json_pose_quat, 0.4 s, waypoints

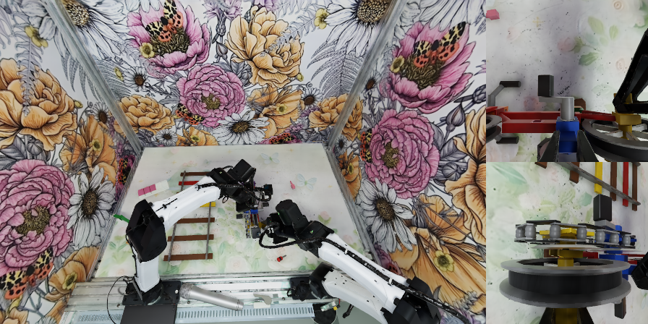R 200 -116 128, 41 52 -75, 85 8 52, 18. L 268 -80 161, -1 -52 -85, -100 -1 2, 16. Camera -98 -26 885, 63 -1 -77, -3 -100 0
{"right": {"position": [0.200, -0.116, 0.128], "rotation": [0.001, -0.577, -0.735, -0.355], "gripper": 0.018}, "left": {"position": [0.268, -0.080, 0.161], "rotation": [0.195, 0.686, -0.676, 0.187], "gripper": 0.016}}

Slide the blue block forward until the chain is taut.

{"right": {"position": [0.189, -0.116, 0.121], "rotation": [0.020, -0.571, -0.746, -0.342], "gripper": 0.000}, "left": {"position": [0.294, -0.080, 0.164], "rotation": [0.190, 0.688, -0.675, 0.185], "gripper": 0.000}}
